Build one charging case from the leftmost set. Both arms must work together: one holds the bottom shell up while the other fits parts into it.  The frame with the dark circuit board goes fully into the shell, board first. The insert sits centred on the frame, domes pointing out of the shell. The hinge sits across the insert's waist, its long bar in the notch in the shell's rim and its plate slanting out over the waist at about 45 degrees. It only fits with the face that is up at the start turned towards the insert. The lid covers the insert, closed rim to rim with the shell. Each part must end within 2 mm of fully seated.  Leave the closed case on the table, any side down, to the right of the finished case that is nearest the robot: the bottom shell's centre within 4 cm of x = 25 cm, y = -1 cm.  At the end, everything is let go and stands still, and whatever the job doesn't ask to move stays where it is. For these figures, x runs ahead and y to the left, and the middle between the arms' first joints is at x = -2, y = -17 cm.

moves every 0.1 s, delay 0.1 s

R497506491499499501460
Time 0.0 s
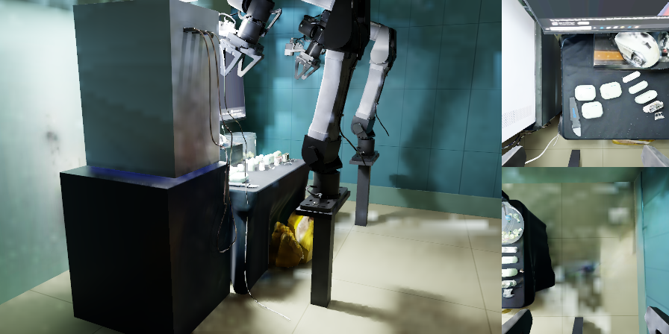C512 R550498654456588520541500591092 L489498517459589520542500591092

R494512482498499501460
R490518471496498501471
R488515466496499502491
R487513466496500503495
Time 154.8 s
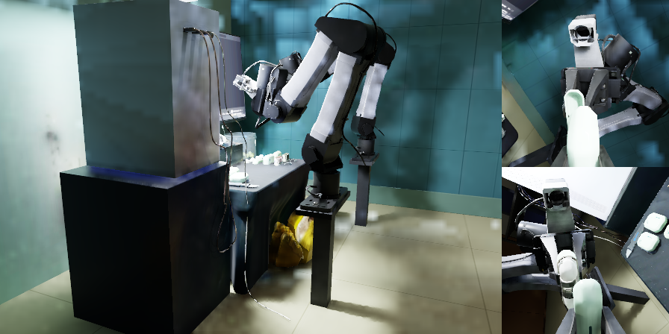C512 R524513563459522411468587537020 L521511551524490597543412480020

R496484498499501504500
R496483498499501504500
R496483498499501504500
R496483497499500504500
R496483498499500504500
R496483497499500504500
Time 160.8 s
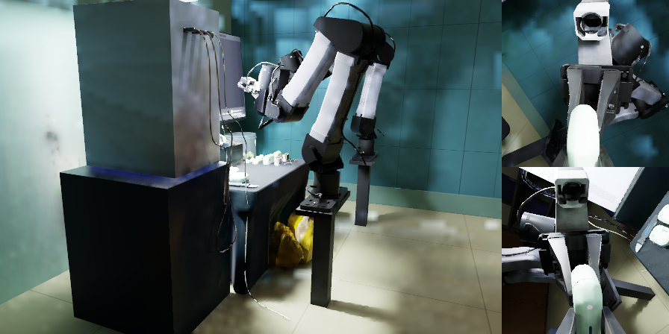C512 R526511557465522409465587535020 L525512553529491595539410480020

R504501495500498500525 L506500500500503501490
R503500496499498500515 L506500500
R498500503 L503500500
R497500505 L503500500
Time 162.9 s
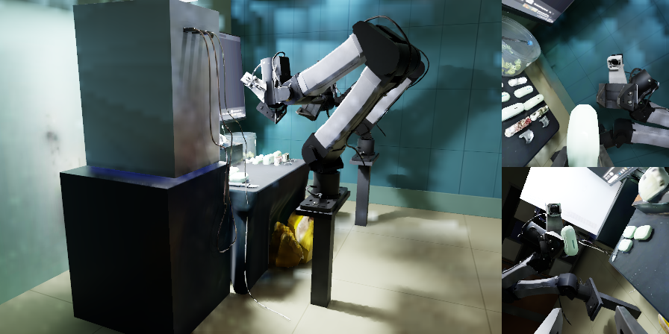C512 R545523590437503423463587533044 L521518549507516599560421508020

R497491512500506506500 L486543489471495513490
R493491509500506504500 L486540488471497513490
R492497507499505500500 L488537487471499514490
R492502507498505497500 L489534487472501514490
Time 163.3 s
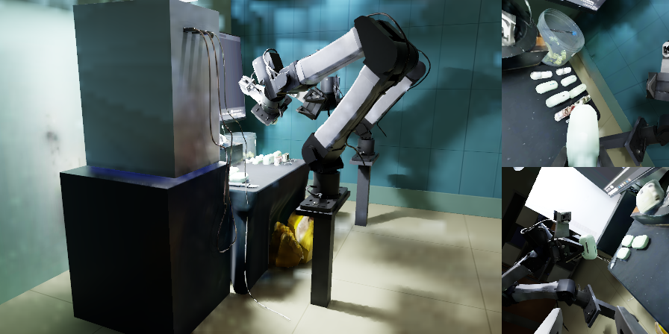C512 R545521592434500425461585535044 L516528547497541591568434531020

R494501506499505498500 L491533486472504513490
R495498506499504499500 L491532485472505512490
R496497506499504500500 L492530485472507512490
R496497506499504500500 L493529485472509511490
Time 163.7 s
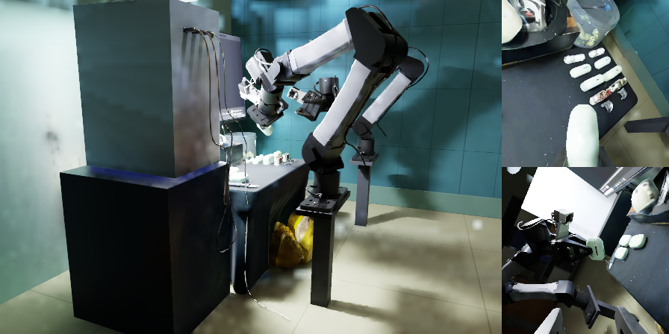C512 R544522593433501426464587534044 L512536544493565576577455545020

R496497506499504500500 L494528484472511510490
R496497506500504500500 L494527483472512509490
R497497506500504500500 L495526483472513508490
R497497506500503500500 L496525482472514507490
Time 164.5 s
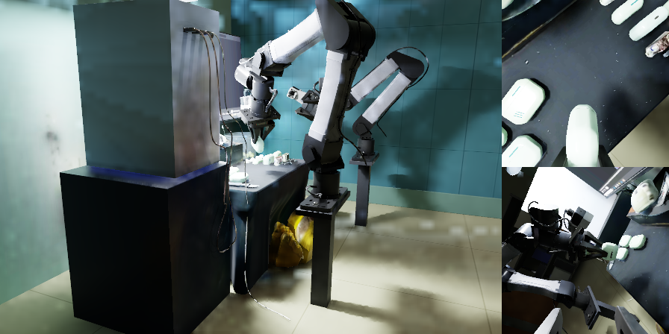C512 R543522593433501426464587534044 L507547539494591541592489539020

R497498506500503500500 L499522480473518501490
R497498506500503500500 L499521478473518500490
R497498505500503500500 L501520481476516499490
R497498505500503500500 L502519484479513498490
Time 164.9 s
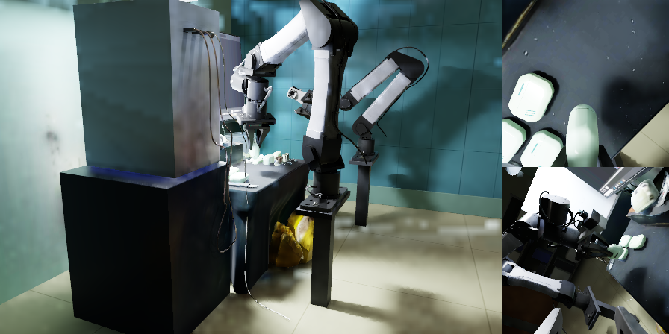C512 R543522593433501426464587534044 L505551537495598521597499524020

R497498505500503500500 L504519488483510498490
R497498505500503500500 L504518491485507498490
R497498505500503500500 L504514491488504497490
R497498505500503500500 L502510494491502498490
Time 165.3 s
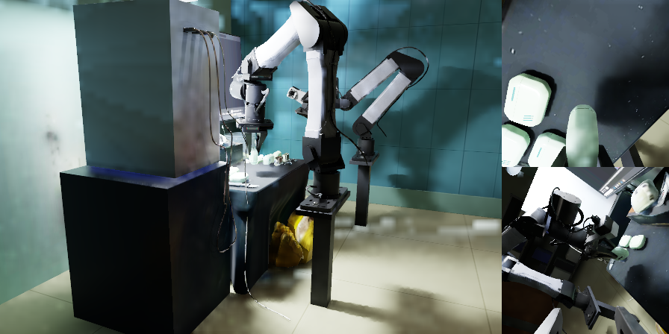C512 R543522593433501426464587534044 L504556537497600509599502514020

R498499505 L501508495494501499490
R499499503 L501509496495501499490
R500499503 L501510498495501499490
R500499502 L500510499496501499490
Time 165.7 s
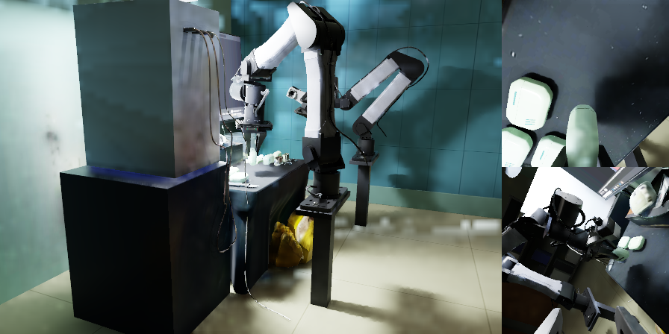C512 R543522593432501427465587534044 L504556537496600508599503514020

R500498502 L500508499496501499490
R500498502 L500507498497501499490
R500498502 L501507497497501499490
R500498502 L501507497496501499490
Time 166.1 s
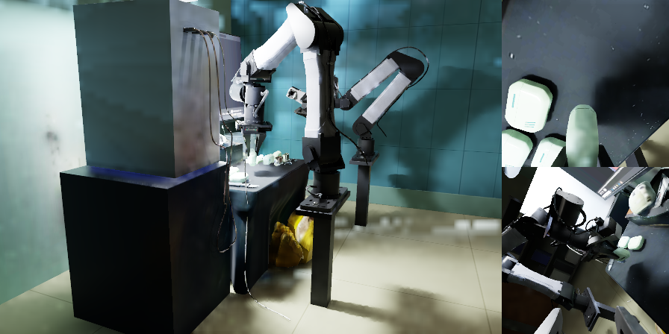C512 R543522593432501427465587534044 L503557537496600507599503513020

R500498502 L502507496496500499490
R500498502 L502507496496500499490
R500498502 L502507496496500498490
R500499502 L502507496496500498490
R500499502 L502507496496500498490
R500499502 L502508496497500498490
R500499502 L502508496497500498490
R500499502 L502508496496500498490
R500499502 L502508495496500498490
R500499502 L502508495496500498490
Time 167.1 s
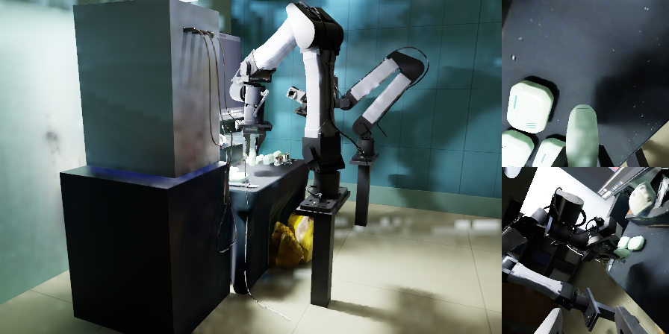C512 R543522593432501427465587534044 L503556538495600507599504513020

L502508495496500498490
L502508495496500498490
L502508495496500498490
L502506496497500499490
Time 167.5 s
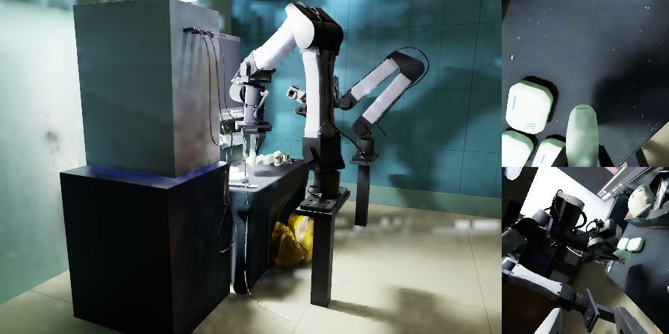C512 R543522594431501427465587535044 L503557538496600506599503513020

L501504497
L501502498
L501502498
L501502498
L502507499498501498490
L502511500496501497490
L502513501496501497490
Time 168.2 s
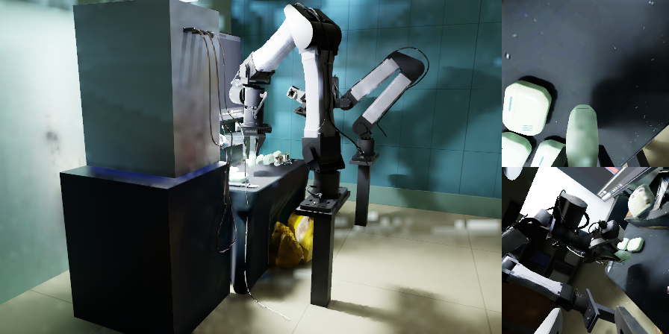C512 R543522594431501427465587535044 L503559537497600503599502513020

L501509502497501498490
L501505502
L501505502499501499490
L501507501498501498490
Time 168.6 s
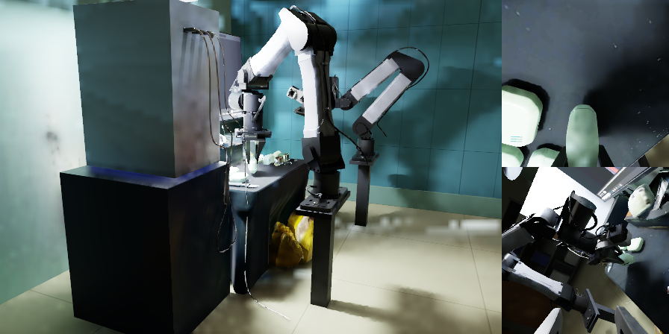C512 R543522594431501427465587535044 L504562537499600501599501512020

L502509500497501498490
L502507500497501498490
L501503501
hold
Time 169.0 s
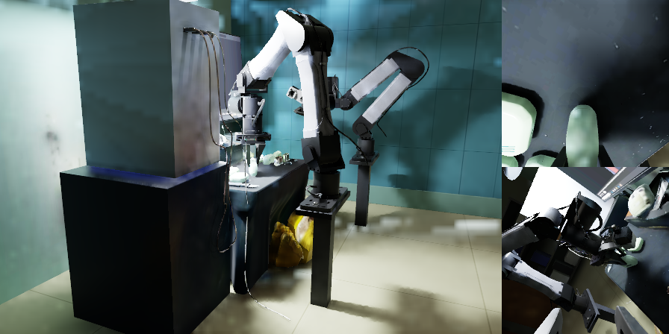C512 R543522594431501427465587535044 L504564537501600498599500512020

hold
L502501499
L502501499
L502501499
L502501499
L502501499
L502501499
L502501499
L502501498
L501501498
L501501498
L501501498499499499531
L501501498499499499531
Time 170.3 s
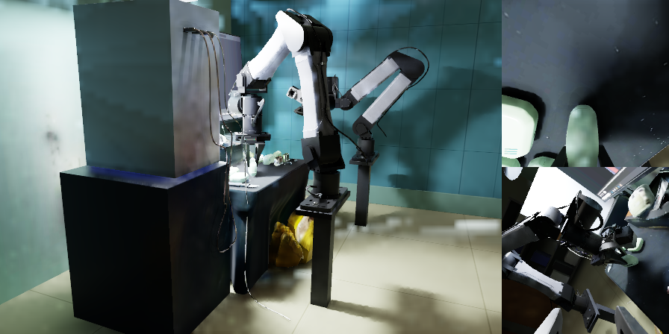C512 R543522594431501427465587535044 L504565538501600498599500511030

L501500498500499499519
L501499498
L501498499
L501498499
L501498499
L501498499
L502492496502499501500
L503485493503499502500
L501475491507498504500
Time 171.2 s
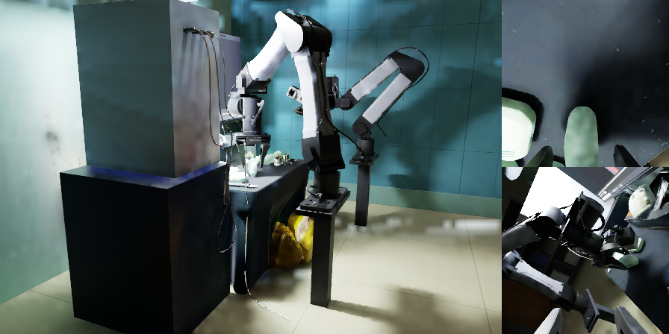C512 R543521594431501427465587535044 L504565537501600497599500511050

L501467489510497506500
L501461490513497507500
L502459492514497506500
L501471493510497504500
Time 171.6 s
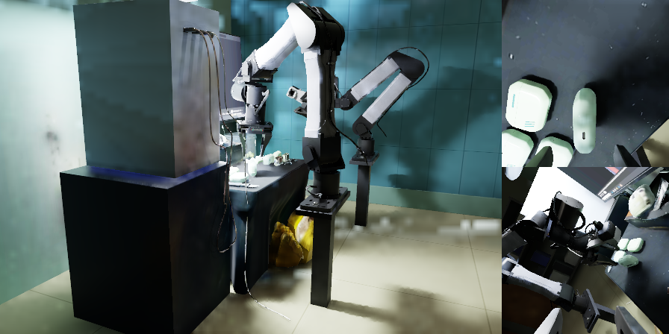C512 R543521594431501427465587535044 L504553537492599511599507512050

L501483493506498502500
L501495494
L501499495500499500500
L500499498
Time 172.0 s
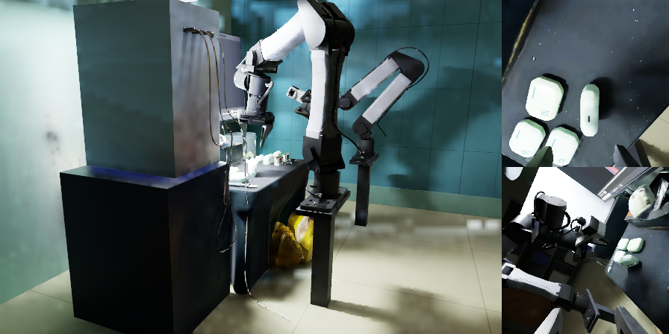C512 R543521594431501427465587535044 L504549537489598515599509512050

L499499501
L498499502
L497499501
L497498501
L497497501
L497497501
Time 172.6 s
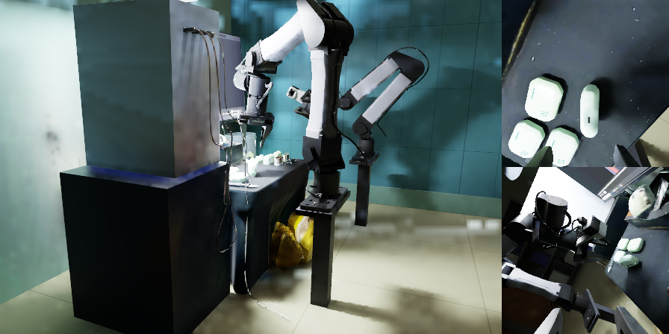C512 R543521594431501427465587535044 L503549538489598514599509512050

L498498501
L498498500
L498498500
L498498500
L498498500
L498498500
L498498500
L498499500
hold
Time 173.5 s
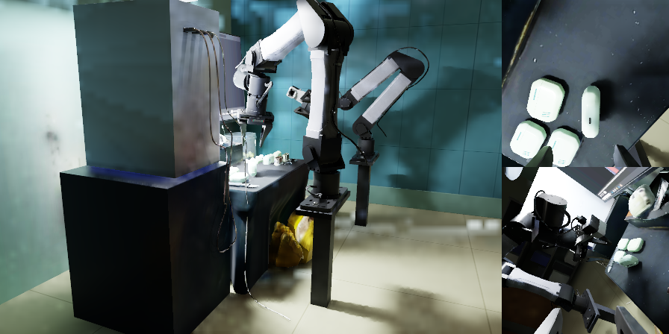C512 R543521594431501427465587535044 L503549538489598515599509512050

hold
hold
hold
hold
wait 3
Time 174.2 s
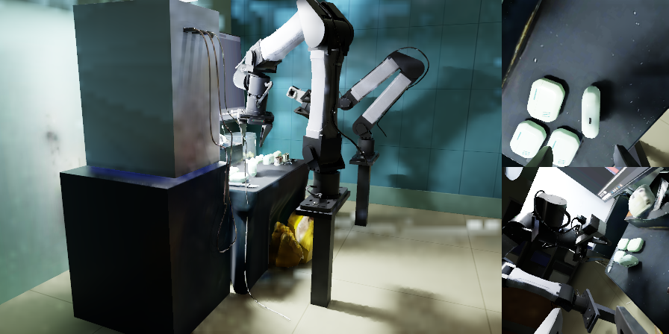C512 R543521594431501427465587535044 L503549538489598515599509513050

hold
hold
hold
hold
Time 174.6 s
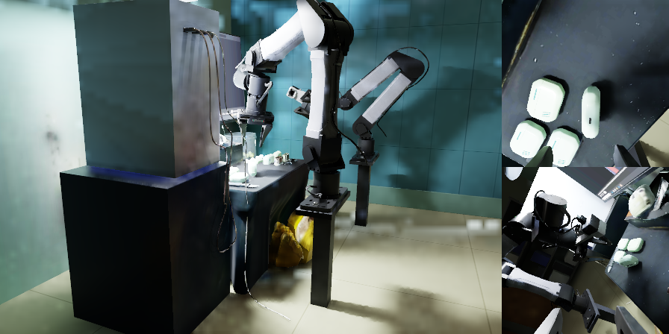C512 R543521594431501427465587535044 L503549538489598515599509513050

hold
hold
hold
hold
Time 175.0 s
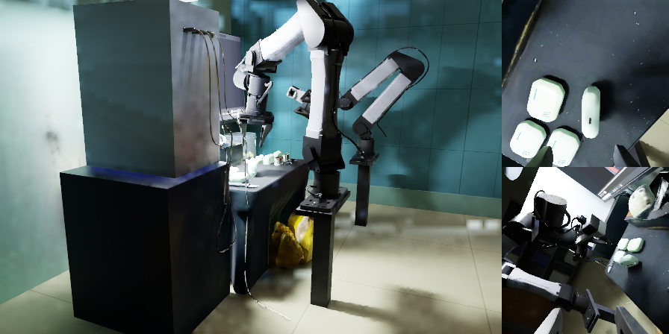C512 R543521594431501427465587535044 L503549538489598515599509513050

done
